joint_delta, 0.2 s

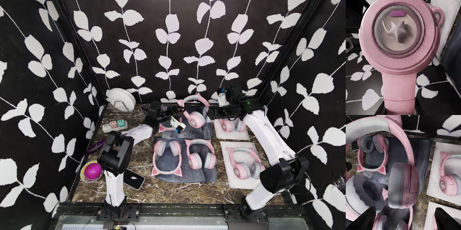R joints 16 97 102 -59 -4 6, 417 -176 280, 55 23 -80, 22 -97 -12, 78. L joints -23 113 75 32 41 106, 463 -12 244, 43 -90 -9, 13 16 -98, 31. Camera -109 58 897, 64 -1 -77, 0 -100 2

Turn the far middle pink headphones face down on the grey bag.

R500500491512498510501 L500496495485496485469
